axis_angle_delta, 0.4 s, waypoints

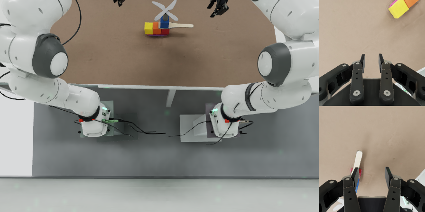R 477 -260 229, -7 30 -95, -97 -24 0, 52. L 491 220 268, -1 5 -100, -66 -75 -3, 31. Camera -216 12 1028, 22 -1 -97, 1 -100 1

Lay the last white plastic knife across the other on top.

right position: 0.0 0.0 0.0; gripper: 5.2
left position: -1.3 5.2 0.6; rotation: -0.85 -0.18 -0.49 2.6; gripper: 3.1
